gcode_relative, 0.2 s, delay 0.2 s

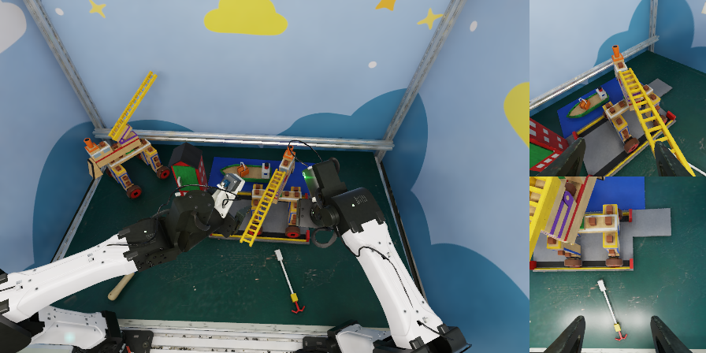R 268 -211 269, 48 4 -88, -1 -100 -6, 58. L 280 -17 309, 77 -52 -38, -60 -79 -13, 63. Camera -115 -76 901, 62 -1 -78, 3 -100 3

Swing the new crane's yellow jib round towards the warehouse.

T1 G91 G1 X-15.7 Y-4.9 Z-18.0 A-0.3 B2.7 C1.5 S58.4
T2 G91 G1 X-3.4 Y-13.5 Z-1.7 A-0.4 B1.9 C4.5 S64.4
